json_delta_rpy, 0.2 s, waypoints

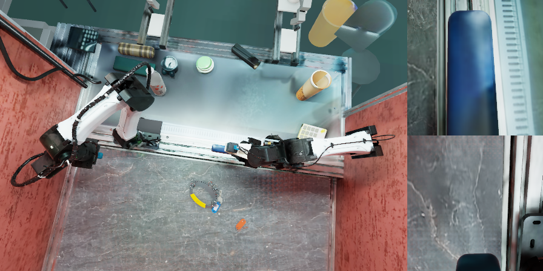R 99 -408 145, 1 -11 -99, -100 0 -1, 23. L 10 120 134, -7 -64 -77, -100 4 6, 28. Camera 123 11 949, -19 -3 -98, -14 99 0

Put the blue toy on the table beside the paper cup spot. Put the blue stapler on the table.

{"right": {"position": {"x": 30.6, "y": 22.8, "z": -6.2}, "rotation": {"roll": 0.6, "pitch": 0.5, "yaw": 10.0}, "grip": 0.13}, "left": {"position": {"x": 41.2, "y": 5.1, "z": -0.1}, "rotation": {"roll": -0.2, "pitch": -1.1, "yaw": 13.6}, "grip": 0.20}}
